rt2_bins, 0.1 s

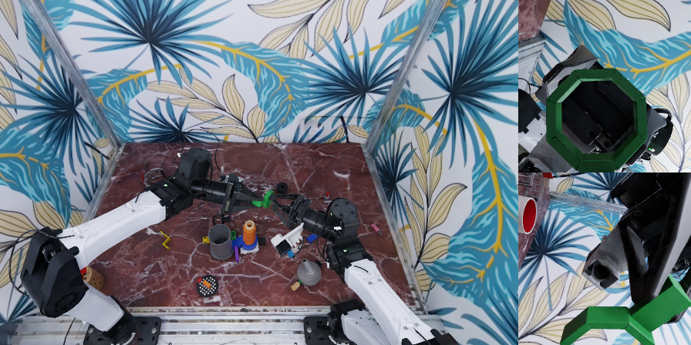R 266 -118 272, 51 86 -5, -13 14 98, 63. L 257 -71 296, -10 -96 -25, 50 -26 82, 15. Camera -109 -65 883, 62 -1 -78, 0 -100 1

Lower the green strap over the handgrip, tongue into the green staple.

0 129 129 128 128 128 128 81 128 128 128 128 128 128 255
